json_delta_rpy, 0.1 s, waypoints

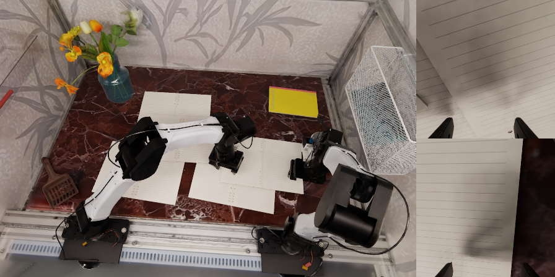R 224 -355 30, 19 11 -98, -6 -99 -12, 64. L 232 -102 30, -9 -13 -99, -35 -93 15, 59. Camera -162 -43 860, 53 2 -85, 6 -100 2

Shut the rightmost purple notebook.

{"right": {"position": {"x": -5.7, "y": 2.0, "z": -16.9}, "rotation": {"roll": 0.0, "pitch": 1.0, "yaw": -0.3}}, "left": {"position": {"x": -2.0, "y": 1.9, "z": -14.5}, "rotation": {"roll": 0.4, "pitch": -0.1, "yaw": -0.2}, "grip": 0.63}}
